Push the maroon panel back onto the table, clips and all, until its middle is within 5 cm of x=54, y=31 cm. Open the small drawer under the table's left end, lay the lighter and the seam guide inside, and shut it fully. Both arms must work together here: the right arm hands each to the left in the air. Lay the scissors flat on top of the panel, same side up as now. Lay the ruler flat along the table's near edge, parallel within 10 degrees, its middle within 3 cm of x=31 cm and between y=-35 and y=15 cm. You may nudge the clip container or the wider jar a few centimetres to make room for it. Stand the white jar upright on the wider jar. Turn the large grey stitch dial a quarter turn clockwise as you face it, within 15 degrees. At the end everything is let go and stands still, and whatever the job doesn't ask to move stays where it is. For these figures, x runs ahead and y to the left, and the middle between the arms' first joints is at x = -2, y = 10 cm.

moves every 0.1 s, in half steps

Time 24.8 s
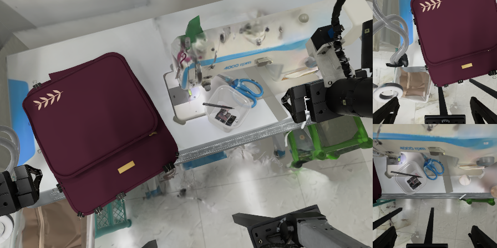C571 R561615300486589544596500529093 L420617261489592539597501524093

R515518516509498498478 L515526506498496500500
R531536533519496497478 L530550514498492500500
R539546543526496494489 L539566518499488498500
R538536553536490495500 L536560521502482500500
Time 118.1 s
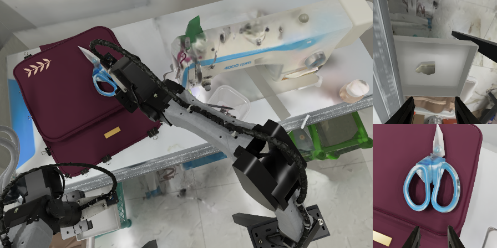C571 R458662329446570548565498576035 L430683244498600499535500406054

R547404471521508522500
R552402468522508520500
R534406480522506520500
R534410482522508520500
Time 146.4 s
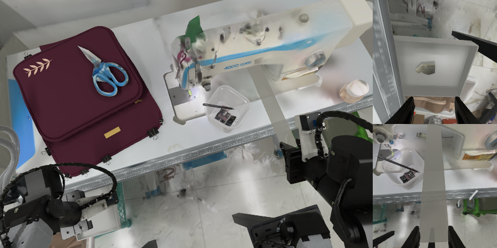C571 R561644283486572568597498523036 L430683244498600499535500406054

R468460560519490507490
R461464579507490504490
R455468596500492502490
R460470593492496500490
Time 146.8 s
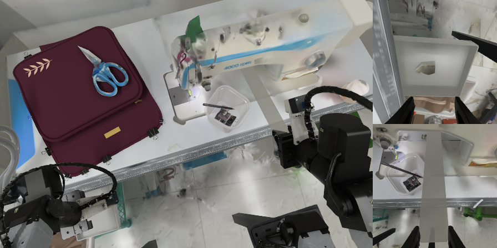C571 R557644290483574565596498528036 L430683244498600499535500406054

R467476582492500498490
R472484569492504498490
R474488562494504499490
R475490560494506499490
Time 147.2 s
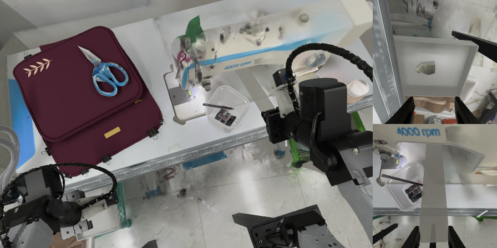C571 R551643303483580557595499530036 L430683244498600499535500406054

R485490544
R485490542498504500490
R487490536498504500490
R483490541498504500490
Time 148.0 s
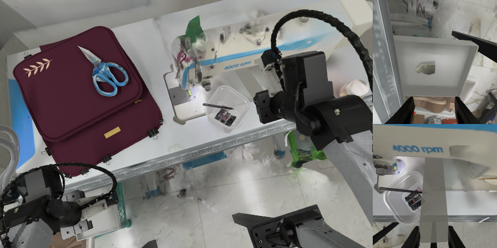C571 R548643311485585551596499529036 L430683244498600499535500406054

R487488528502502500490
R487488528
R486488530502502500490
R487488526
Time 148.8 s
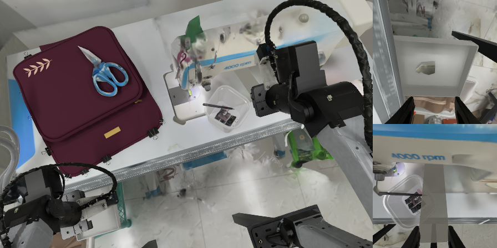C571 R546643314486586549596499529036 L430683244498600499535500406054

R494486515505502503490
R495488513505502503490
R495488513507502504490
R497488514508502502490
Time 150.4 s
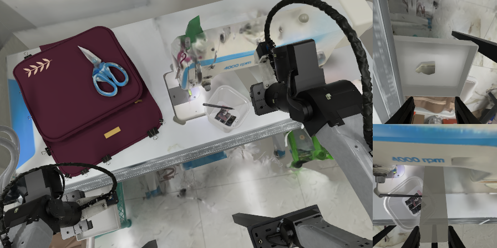C571 R546643314487586549596499528036 L430683244498600499535500406054

R499494506
R499496504
hold
hold
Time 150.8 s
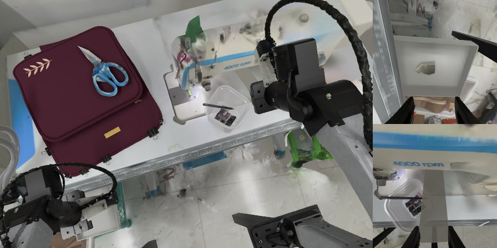C571 R546642316487585551596499528036 L430683244498600499535500406054

hold
R495502505496500499490
R489504512492502498490
R483506516488504497490
R482514512483504496490
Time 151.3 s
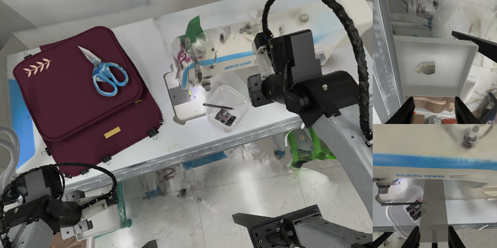C571 R544640320487585552596498527036 L430683244498600499535500406054

R487522503481504495490
R491524496479506495490
R488526497478506497490
R486530499478508498490
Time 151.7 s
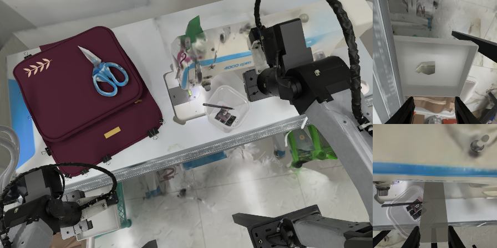C571 R543640321491588546596496526036 L430683244498600499535500406054

R485528500477508500490
R484528504479508501490
R487524503480506499490
R487520501482506499490
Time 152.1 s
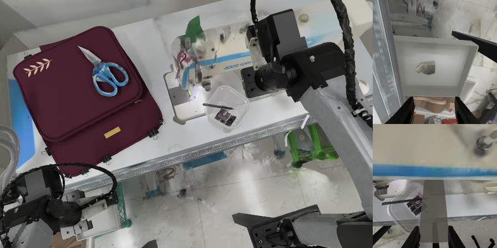C571 R542640320493592539597496525036 L430683244498600499535500406054

R490516498484504500490
R493512494485504502490
R496508491485502502490
R499504487485502502490
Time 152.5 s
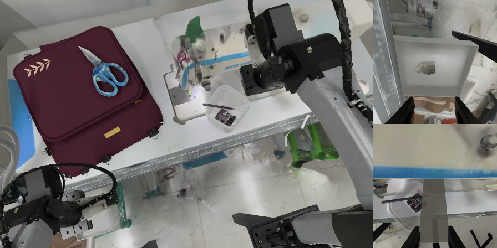C571 R542640320495593535597496525036 L430683244498600499535500406054

R502500484485500502490
R505496479485500502490
R512492476485498502490
R516490471485496502490
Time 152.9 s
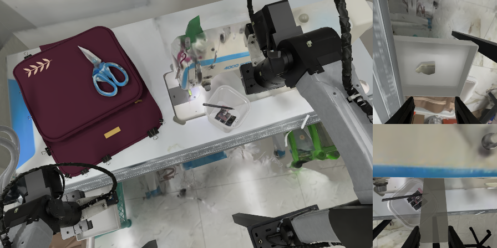C571 R543639320495595532597496525036 L430683244498600499535500406054

R520490470485492502490
R525492467485490500490
R530494464484488498490
R535496459482488498490
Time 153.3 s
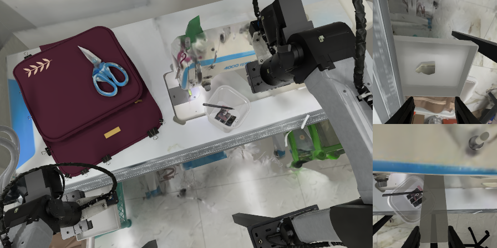C571 R545637320493595531596498529036 L430683244498600499535500406054

R540496455482486498490
R546498450481486495490
R550500442479484495490
R554500435477482492490
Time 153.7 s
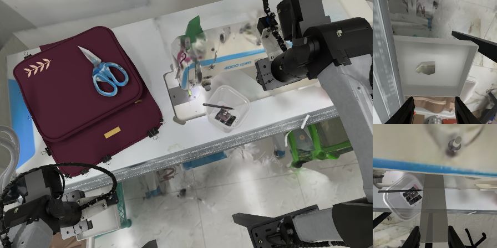C571 R550635321491595531594498533036 L430683244498600499535500406054

R554502427475480494490
R554506419473480493490
R553510412471480493490
R554516408471480493490
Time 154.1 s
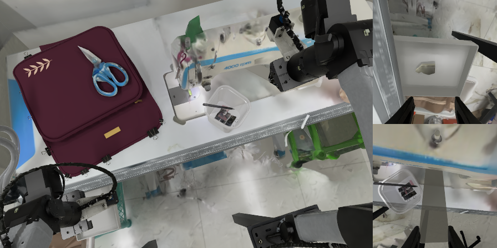C571 R556632319489594532592498539036 L430683244498600499535500406054

R557520405469482492490
R559526404467484492490
R556534401467486492490
R551540397465488493490
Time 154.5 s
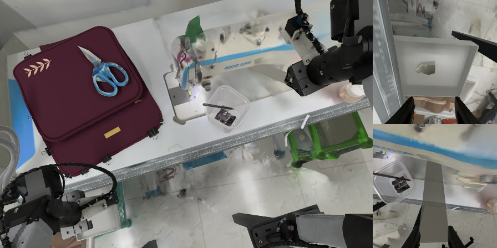C571 R564629316489593534590494544036 L430683244498600499535500406054

R542544391462492495490
R533546385460494496490
R523550376459500498490
R516554370456504501490
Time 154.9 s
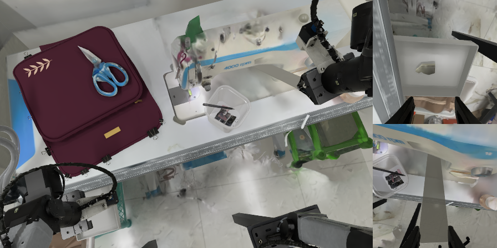C571 R569627312492592538590491543036 L430683244498600499535500406054

R510558364454508503490
R506560363452512502490
R500564362451516504490
R496564363451522504490
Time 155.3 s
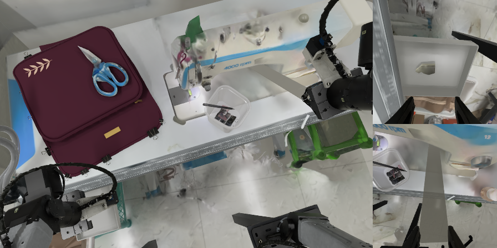C571 R570627304493591540592491538036 L430683244498600499535500406054

R492566362451526506490
R485566364451530506490
R478568367451530506490
R478568368450532504490
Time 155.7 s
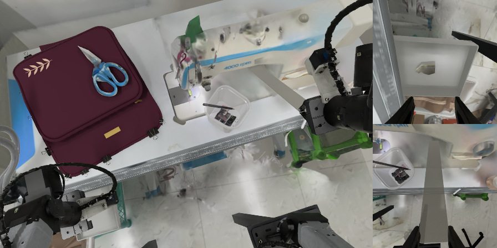C571 R567627297493590543596494527036 L430683244498600499535500406054

R489568382450526502490
R494570385449524499490
R499574388447524497490
R497574388447522497490
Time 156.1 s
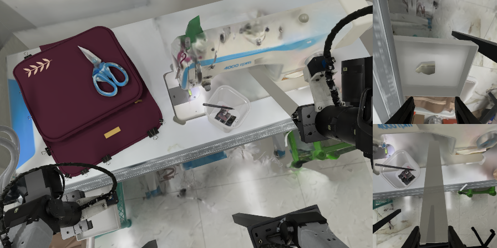C571 R562627293493590544598499518036 L430683244498600499535500406054

R505570392448518495490
R510570395448516493490
R512570396447516491490
R509574393447514491490
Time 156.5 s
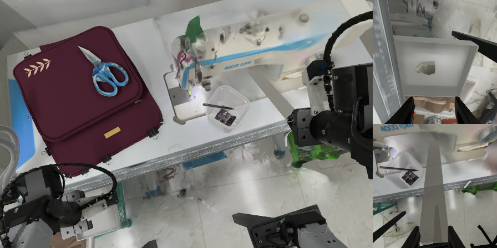C571 R560627291493589545599502511036 L430683244498600499535500406054

R511572393447514491490
R514572394447514489490
R519570400448512487490
R525572403446508486490
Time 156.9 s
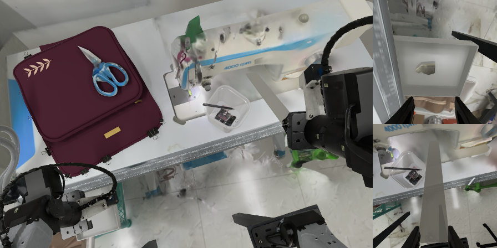C571 R557627289493589545600505508036 L430683244498600499535500406054

R530572406446506484490
R530572406446504484490
R532572407447504482490
R529572408447502482490
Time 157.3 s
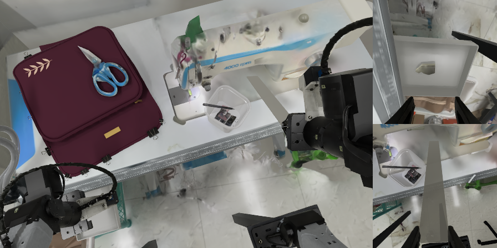C571 R558629287494591542600504505036 L430683244498600499535500406054

R528564412451502483490
R524546421458500487490
R519532435466500489490
R514522444471500493490
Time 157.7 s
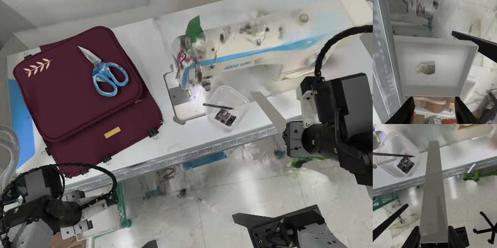C571 R559633284497594535600502504036 L430683244498600499535500406054

R514522446473500493490
R513520450475500494490
R513520450475500494490
R512520452475500494490
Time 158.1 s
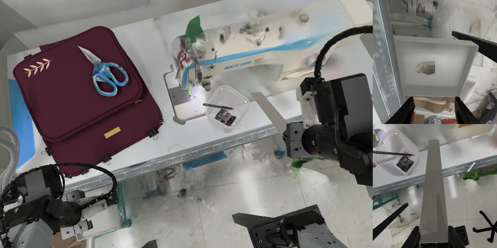C571 R559633283497594534600502504036 L430683244498600499535500406054

R512518453477500494490
R510516461481500495490
R508512469484500496490
R506510477488500497490
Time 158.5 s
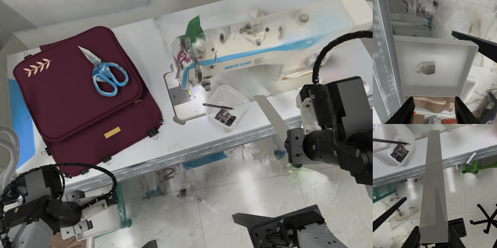C571 R560635278499597526600500504036 L430683244498600499535500406054

R503504488494500499490
hold
hold
R499498504
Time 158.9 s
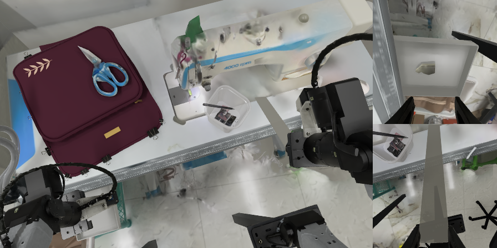C571 R561635277500597523600499504036 L430683244498600499535500406054

R497498505
R497498505
R499498506
R499498506
R497498505
R497498505
R499498506
R493484519512496503490
R490470531522490503490
R481472559528486503490
R471476583532482504490
R465478596534482504490
R456484607534482504490
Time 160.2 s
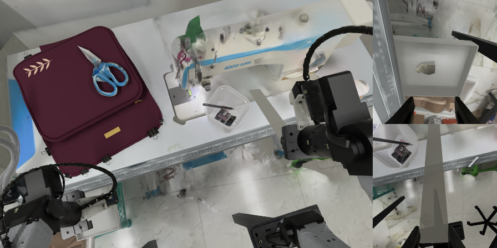C571 R558637283499596527600498509036 L430683244498600499535500406054

R447486610533482506490
R447484602532484506490
R447486604532486506490
R444486608533486506490
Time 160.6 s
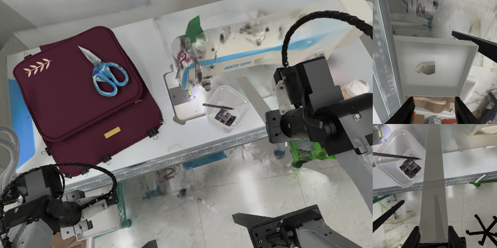C571 R552640293496595530599499516036 L430683244498600499535500406054

R453482595532488506490
R452484599531488508490
R454486602529488507490
R451488605527488507490
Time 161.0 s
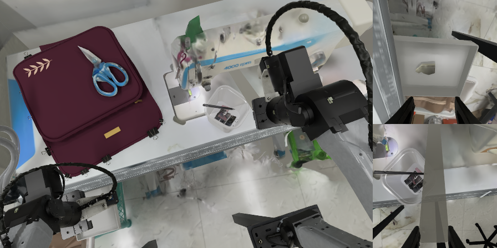C571 R547644303495594534598499519036 L430683244498600499535500406054

R450486601525488506490
R455482588525488506490
R465474574517490504490
R472468563511492505490
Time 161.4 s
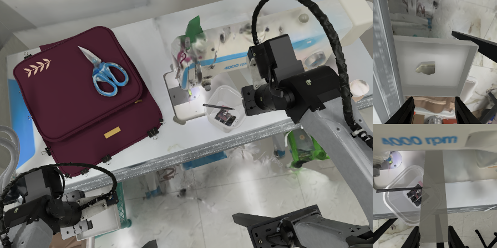C571 R543647311494593536598498522036 L430683244498600499535500406054

R475464558505494503490
R477464550501494502490
R483466541498494501490
R487470536496494501490
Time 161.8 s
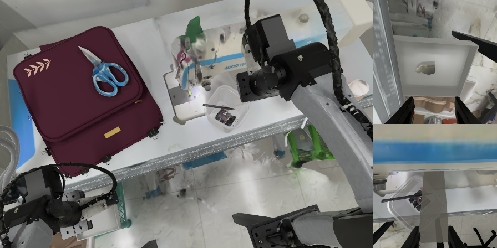C571 R540644318495594532597498522036 L430683244498600499535500406054

R492476523494494500490
R496482509494496500490
R500488498492496500490
R502492492490496499490
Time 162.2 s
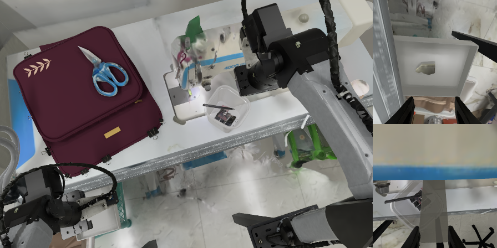C571 R540642319496595529597497523036 L430683244498600499535500406054

R502492492492496500490
R500496494494496500490
R499498496496496501490
R500498498496496501490
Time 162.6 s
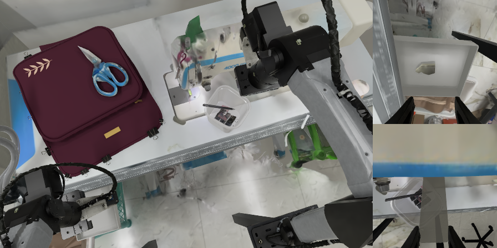C571 R540642319496596528597497523036 L430683244498600499535500406054

R500498498496496501490
R500498498496496501490 L500462500
L500424502
L505390520504498493500
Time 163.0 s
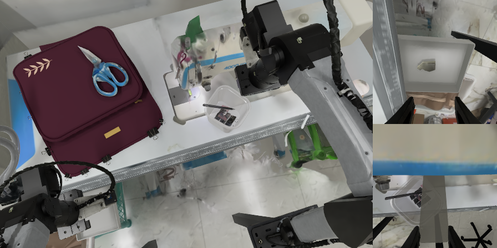C571 R540641319496596527597497524036 L430680244498600498535499406054

L511374532509496488500
R496502499 L526382546511492474500
R496502499 L537392557511490464500
L545404575514486454500
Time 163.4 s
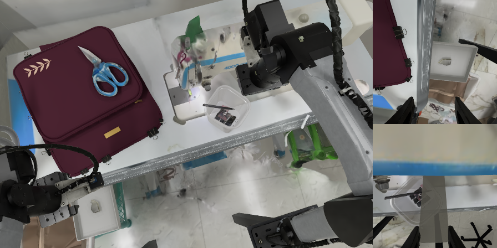C571 R541641319496596527597498524036 L430658256505599510537508407054

L549416591517486451500
L550438589516486453500
L549454585517488457500
L547464582516488461500
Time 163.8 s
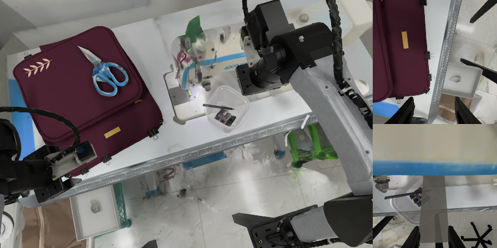C571 R541641319496596526597498524036 L434648270523595520545508411054

L539474559512492470500
L538478569514492470500
L538480580516492471500
L537480598518492469500
